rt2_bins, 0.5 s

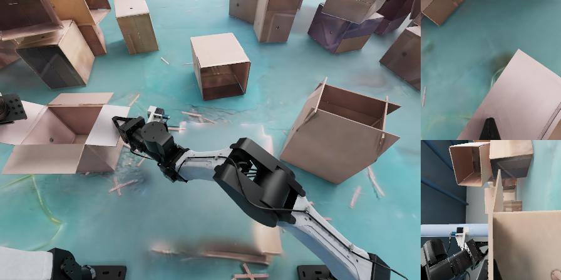R 394 279 150, 56 82 13, -1 17 -99, 3. L 368 560 194, 35 60 -72, 56 -75 -35, 0. Camera 37 -7 554, 57 1 -82, 0 -100 -2

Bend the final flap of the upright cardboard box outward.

0 128 128 130 128 128 128 255 127 132 118 128 128 128 255
